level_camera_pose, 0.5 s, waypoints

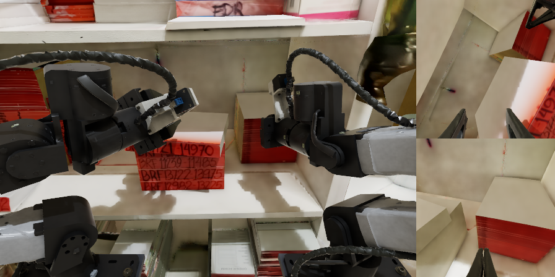R 138 252 523, -24 26 94, 97 -1 25, 3. L -76 181 433, 49 11 86, 40 85 -34, 46. Camera 424, 0 49 87, 100 1 0
R535563381476526594597499525003 L481545358549511586540585466046

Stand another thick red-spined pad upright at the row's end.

R535564381477526594597499524004 L488549352526499597525597495066
